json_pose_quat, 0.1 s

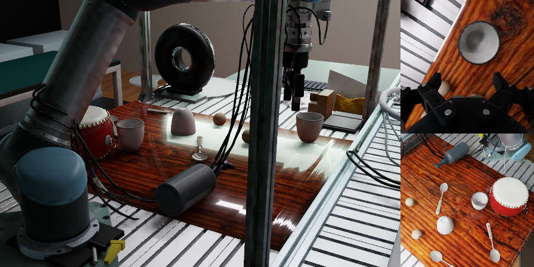R 704 -200 99, 0 0 -100, -84 -54 0, 89. Camera -516 -587 507, 81 45 -37, 49 -87 0
{"arm": {"position": [0.704, -0.200, 0.099], "rotation": [0.001, 0.877, -0.481, 0.001], "gripper": 0.089}}

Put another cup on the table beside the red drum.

{"arm": {"position": [0.715, -0.254, 0.087], "rotation": [-0.001, 0.866, -0.499, -0.003]}}
